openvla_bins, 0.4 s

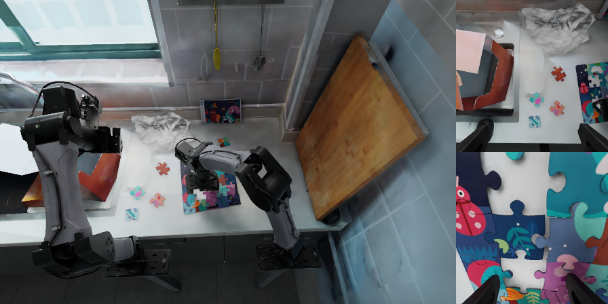R -98 145 973, -8 56 83, 98 -9 16, 69. L -358 -26 735, -5 7 100, 100 -3 5, 92. Camera 919, 1 -54 -84

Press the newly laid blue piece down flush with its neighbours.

128 128 128 128 128 128 192 128 128 128 128 128 128 255
